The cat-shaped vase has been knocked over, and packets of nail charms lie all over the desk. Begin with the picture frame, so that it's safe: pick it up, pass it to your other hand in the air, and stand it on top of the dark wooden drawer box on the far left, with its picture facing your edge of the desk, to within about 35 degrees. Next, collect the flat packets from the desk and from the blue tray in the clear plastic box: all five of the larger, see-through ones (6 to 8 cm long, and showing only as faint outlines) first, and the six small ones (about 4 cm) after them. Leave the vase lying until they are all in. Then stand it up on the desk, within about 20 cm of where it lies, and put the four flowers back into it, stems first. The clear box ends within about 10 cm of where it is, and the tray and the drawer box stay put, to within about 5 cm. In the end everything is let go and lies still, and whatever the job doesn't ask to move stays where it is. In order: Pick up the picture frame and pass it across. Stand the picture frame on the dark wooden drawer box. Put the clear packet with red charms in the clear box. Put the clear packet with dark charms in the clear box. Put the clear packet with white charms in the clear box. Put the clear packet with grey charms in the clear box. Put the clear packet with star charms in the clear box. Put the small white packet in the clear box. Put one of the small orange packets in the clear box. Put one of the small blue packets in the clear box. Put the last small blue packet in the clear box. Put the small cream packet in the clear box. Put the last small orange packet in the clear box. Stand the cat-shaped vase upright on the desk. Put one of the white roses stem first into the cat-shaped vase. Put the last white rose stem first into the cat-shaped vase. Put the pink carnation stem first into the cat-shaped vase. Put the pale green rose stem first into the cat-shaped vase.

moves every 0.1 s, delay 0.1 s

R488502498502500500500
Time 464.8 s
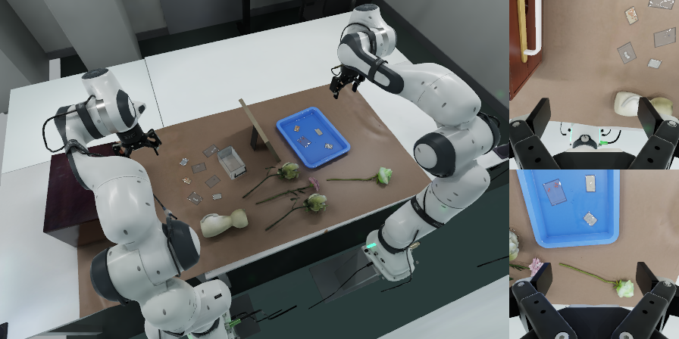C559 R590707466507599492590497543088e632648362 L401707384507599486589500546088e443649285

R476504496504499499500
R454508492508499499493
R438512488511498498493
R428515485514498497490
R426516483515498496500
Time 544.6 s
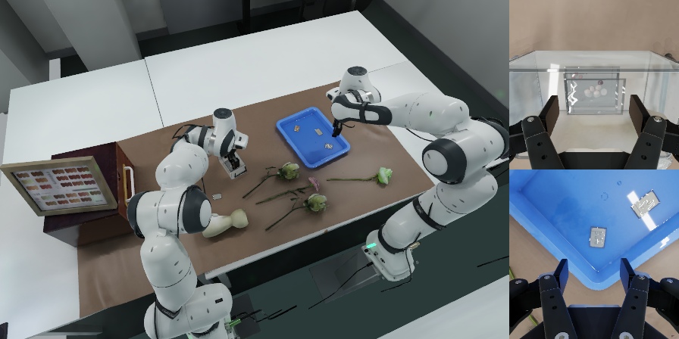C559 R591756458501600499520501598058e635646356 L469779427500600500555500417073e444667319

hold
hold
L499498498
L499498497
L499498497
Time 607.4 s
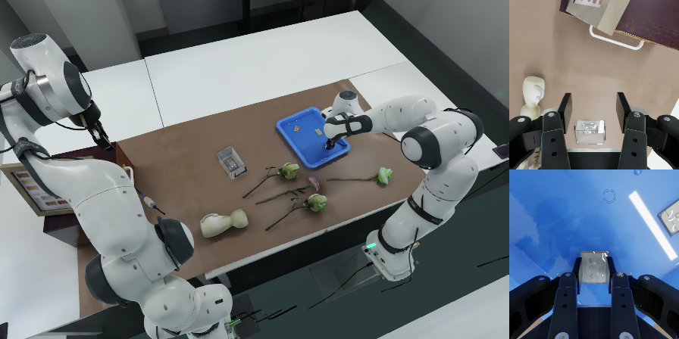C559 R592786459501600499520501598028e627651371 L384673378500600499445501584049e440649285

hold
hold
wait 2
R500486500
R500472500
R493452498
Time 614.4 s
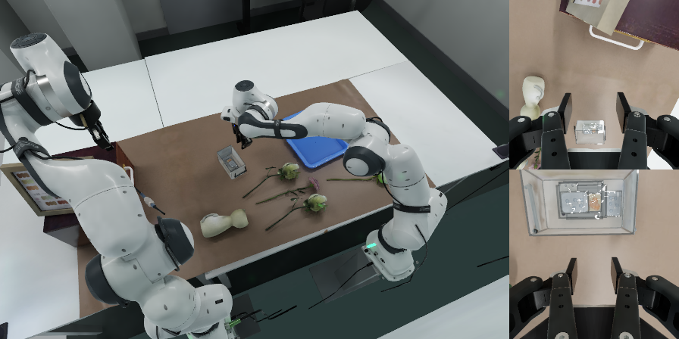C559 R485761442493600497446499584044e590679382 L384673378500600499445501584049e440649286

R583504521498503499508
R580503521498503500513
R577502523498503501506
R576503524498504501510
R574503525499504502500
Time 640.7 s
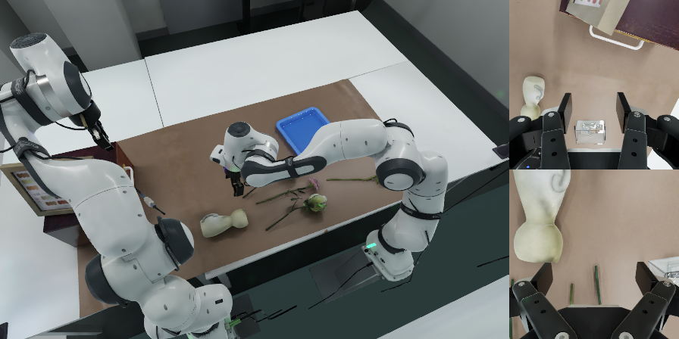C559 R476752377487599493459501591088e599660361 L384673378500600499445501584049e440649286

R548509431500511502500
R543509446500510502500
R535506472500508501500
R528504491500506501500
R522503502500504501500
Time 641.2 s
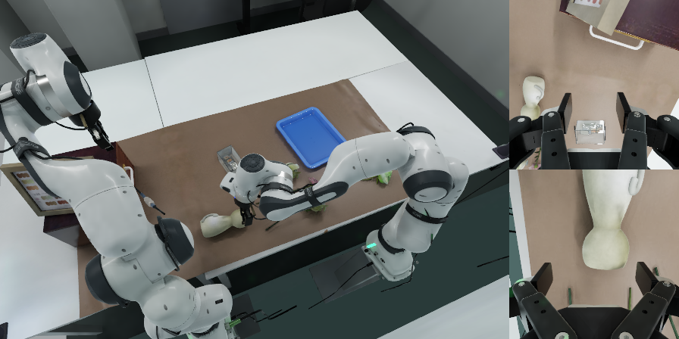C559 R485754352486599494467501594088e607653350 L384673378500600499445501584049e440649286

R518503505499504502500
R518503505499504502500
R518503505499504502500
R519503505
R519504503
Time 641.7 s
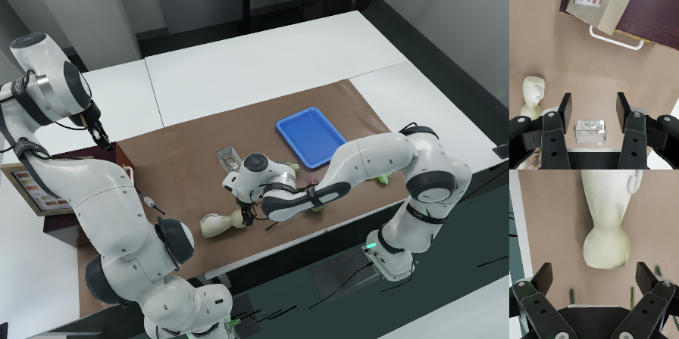C559 R485754352484598494470501595088e609652350 L384673378500600499445501584049e440649286

R517506500
R512508498
R506508497
R501506498
R497503499
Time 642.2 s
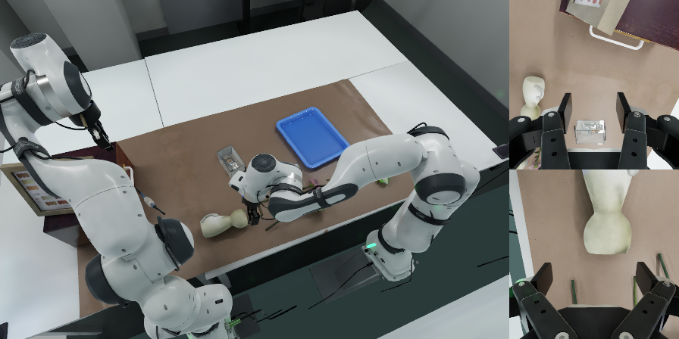C559 R491754353484599495472500596088e613650348 L384673378500600499445501584049e440649286

R496501499
R495500499
R495500499
R495500499
R495500499
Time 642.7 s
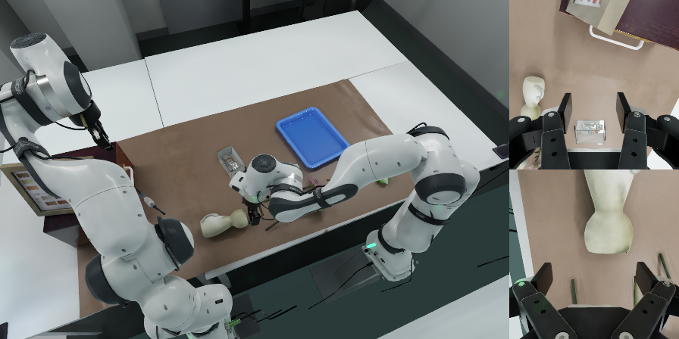C559 R491755353484599495471500596088e613650348 L384673378500600499445501584049e440649286

R495500499
R496500499
R496501499
R497502499
R498502499
R499502500
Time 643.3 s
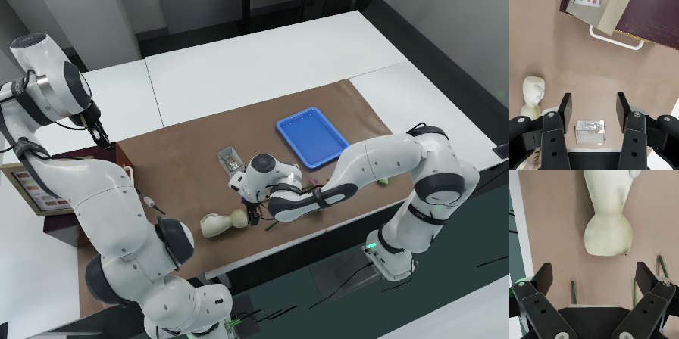C559 R490754353484598494471501596088e613650348 L384673378500600499445501584049e440649286

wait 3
R502499500
R502499500
R502499500
R502499500
hold
hold
R489502502
R476505504
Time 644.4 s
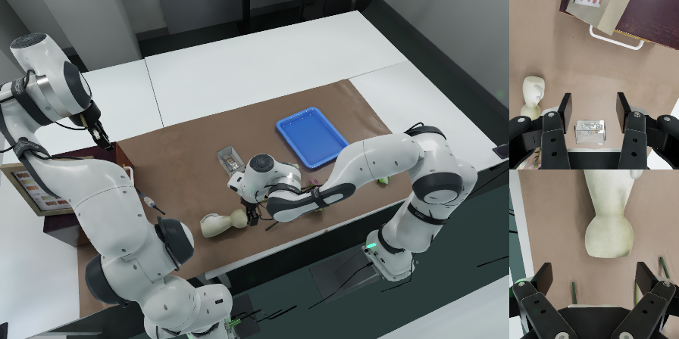C559 R489755353484599494471501596088e611651349 L384673378500600499445501584049e440649286

R462511505
R452519506
R457528505
R465534503
R476537502503502498500
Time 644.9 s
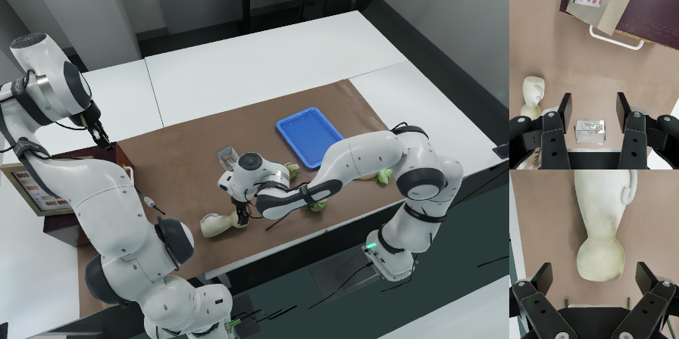C559 R479758353484598492469503595088e604655353 L384673378500600499445501584049e440649286

R483535501503502499500
R486533501504502500500
R487532501504502501500
R488533501504502502500
R487534501504502502500
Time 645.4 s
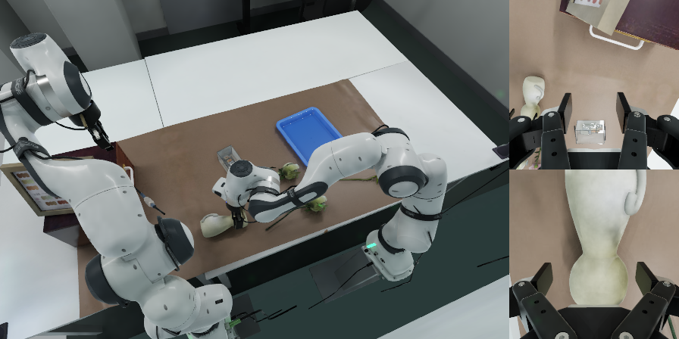C559 R475769353486599491469505595088e595661357 L384673378500600499445501584049e440649286

R488533501504502501500
R490531501504502501500
R491522501504502501500
R491514501504502502500
R492508501504502502500
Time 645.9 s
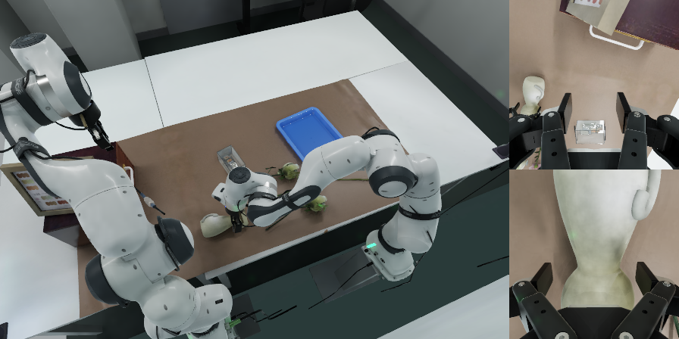C559 R474779353486599490469505595088e591665358 L384673378500600499445501584049e440649286

R493504502505502502500
R493504502505502501460
R494503502505502501460
R495503500503502501460
R496502500502501501467
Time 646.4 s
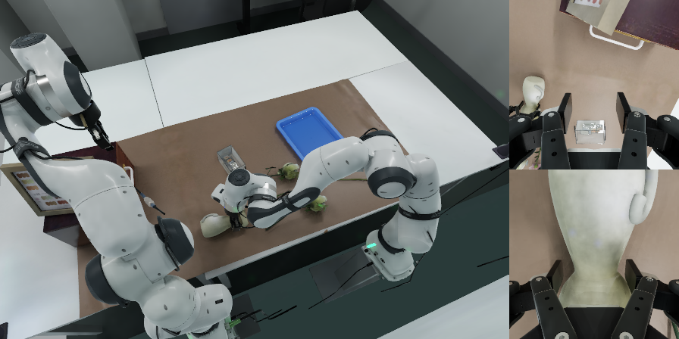C559 R473779353485599493469502595062e590665358 L384673378500600499445501584049e440649286

R498503501501501500481
R499503502501501500483
R499502502501501500483
R499502502501501500483
R499489502
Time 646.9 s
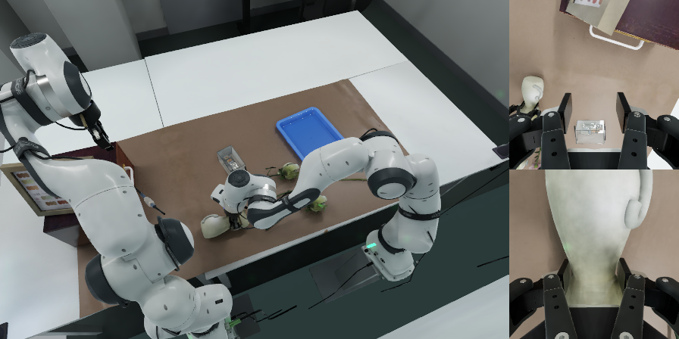C559 R472779353485599494470502595053e590665357 L384673378500600499445501584049e440649286

R499476502
R497461504508494498490
R496446506515487496490
R494443508524479494490
R493445508530473493490
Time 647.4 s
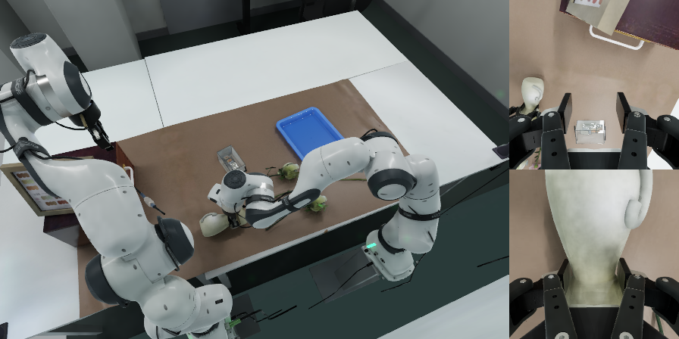C559 R471774355488599502464494593053e590665356 L384673378500600499445501584049e440649286

R493453508533469491490
R494460509534467490490
R493465511535466489490
R492469512535466489490
R491473513535466488490
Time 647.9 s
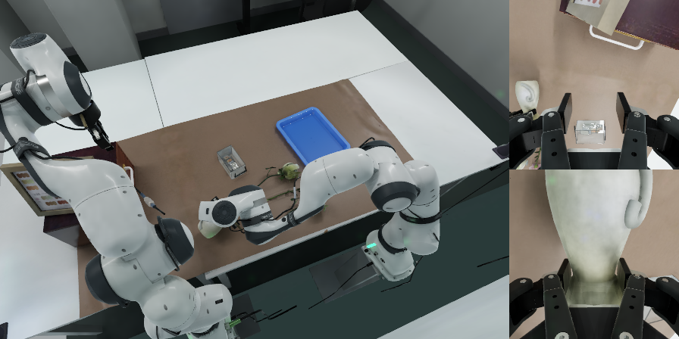C559 R468762358490591541431464563053e588665347 L384673378500600499445501584049e440649286

R490475513535467487490
R491477514535467487490
R493478514535467486490
R496478514536468486490
R498478514537468486490
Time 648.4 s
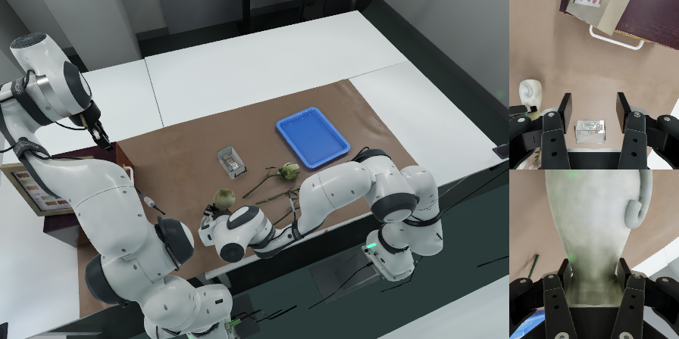C559 R462757362475566571411456509053e586667341 L384673378500600499445501584049e440649286

R499478514537468486490
R500479513537468486490
R501479513537468486490
R502478513537469486490
R505478511532474487490
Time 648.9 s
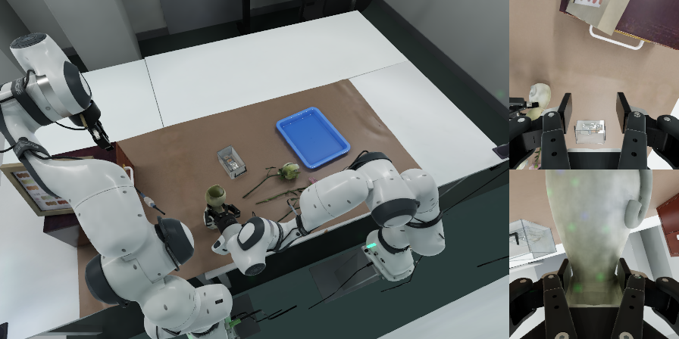C559 R457756365449533579414476455053e586667339 L384673378500600499445501584049e440649286

R508476510527478489490
R511475506518486492490
R512473504511493494490
R513472502507497496490
R512472501505498497490
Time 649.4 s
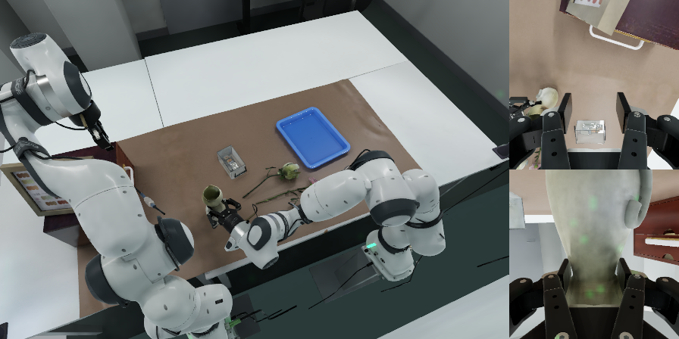C559 R455757368435520573425496434053e586667339 L384673378500600499445501584049e440649286

R511473502505499498490
R512475503504499498490
R511477504503499499490
R509479503
R505484502
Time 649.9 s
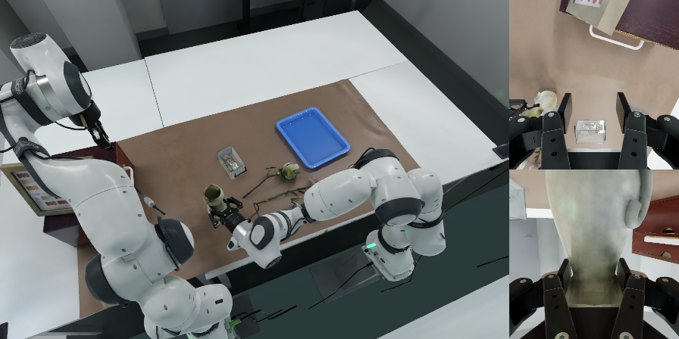C559 R457753368434519573426500433053e589664339 L384673378500600499445501584049e440649286

R501490500
R498497500
R497502500
R496504500
R496504500
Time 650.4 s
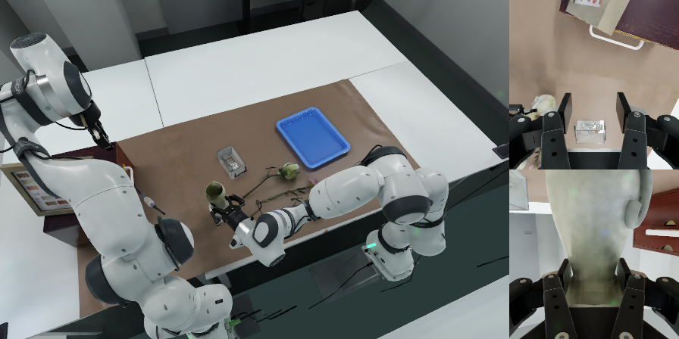C559 R459749368434518573426500433053e592662339 L384673378500600499445501584049e440649286

R496504500
R496504500
R496504500
R496503500
R496503500
R496501500
R496500500
R496499500
R497499500
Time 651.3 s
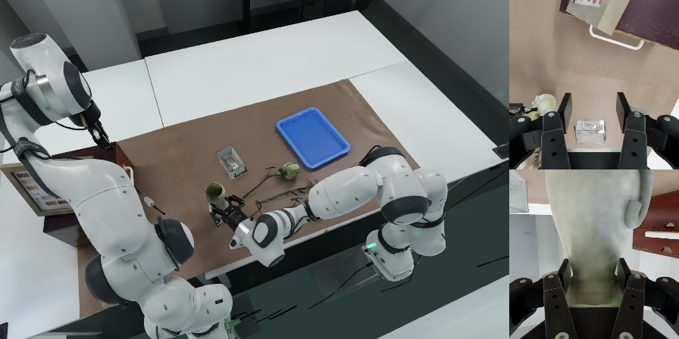C559 R459750368434518573426500433053e591662339 L384673378500600499445501584049e440649286

hold
hold
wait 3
R501509500
R501518500
R501521500
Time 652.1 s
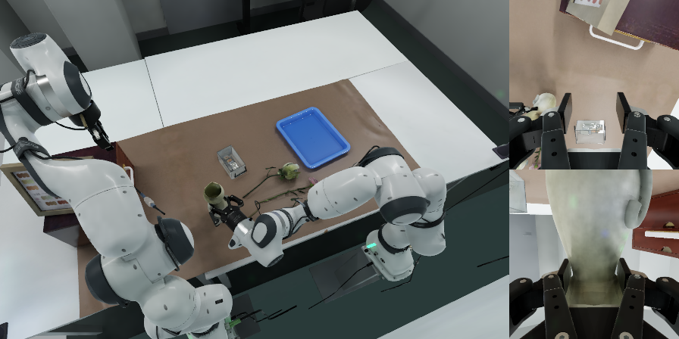C559 R458750368434518573426500433053e590663339 L384673378500600499445501584049e440649286

R501521501
R501517501
R500513501
R499506500
R499502500
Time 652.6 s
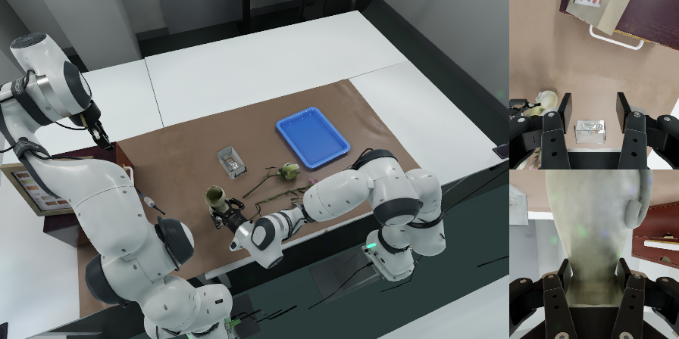C559 R458758368434519573426500433053e588665339 L384673378500600499445501584049e440649286

R500502499
R501502499
R501502499500501500514
R501502499500501500506
R501502500500501500506
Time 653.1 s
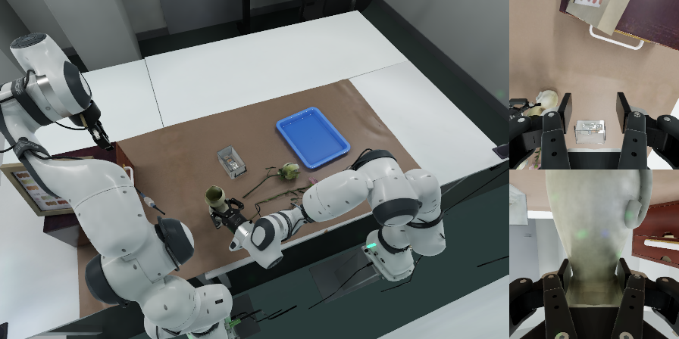C559 R458757368434518573426500433057e587666339 L384673378500600499445501584049e440649286

R501504499
R502507500
R502505500
R502505500
R502505500
R502504500
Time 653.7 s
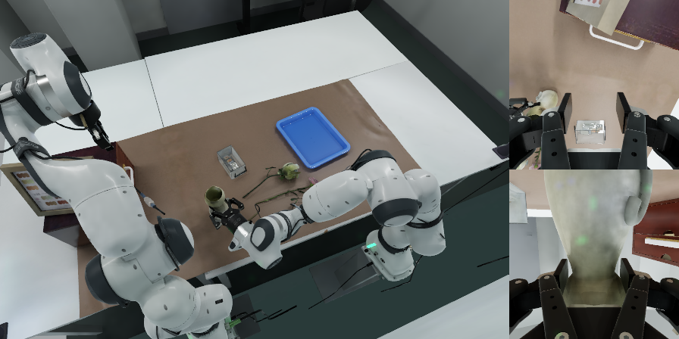C559 R458757368434517573426500433058e587666339 L384673378500600499445501584049e440649286

R502504500
R502502500
R502501500
R501501500500500500530
R501501500500500500530
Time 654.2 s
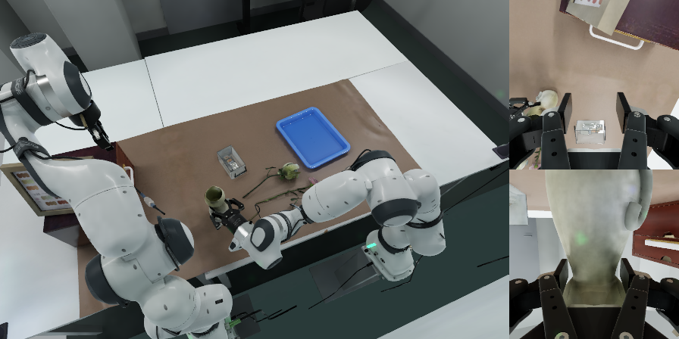C559 R458758368434518573426500433059e587666339 L384673378500600499445501584049e440649286

R501500500500500500528
R501500500500500500514
hold
hold
hold
